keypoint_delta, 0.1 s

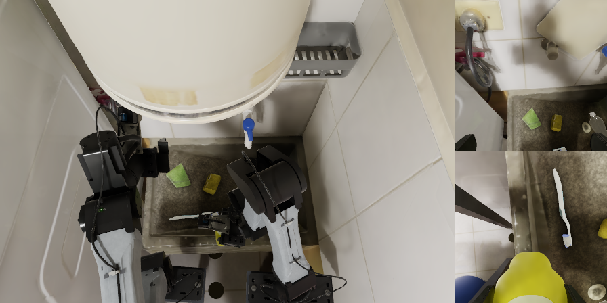R -5 971 208, -48 87 7, 8 -4 100, 57. L -179 619 326, 4 56 83, 100 -1 -5, 92. Camera 1097, 1 90 44, 100 -1 0

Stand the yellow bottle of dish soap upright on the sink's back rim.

R500501499503500505502502492 L500500500
